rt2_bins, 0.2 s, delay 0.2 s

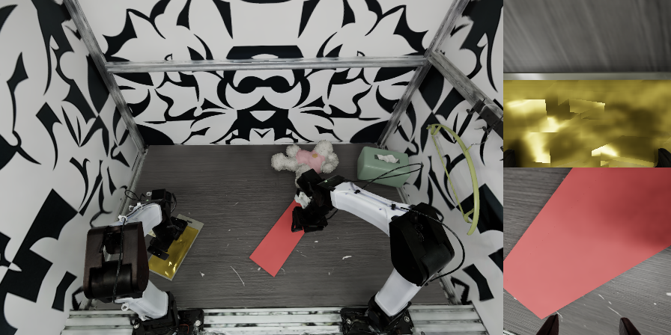R 266 -106 82, -5 29 -95, 11 -95 -30, 42. L 245 339 23, 1 3 -100, 92 -39 0, 90. Camera -115 60 883, 63 -1 -77, -2 -100 -1

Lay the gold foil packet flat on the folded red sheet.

0 128 128 128 128 128 128 141 132 99 128 128 127 103 3
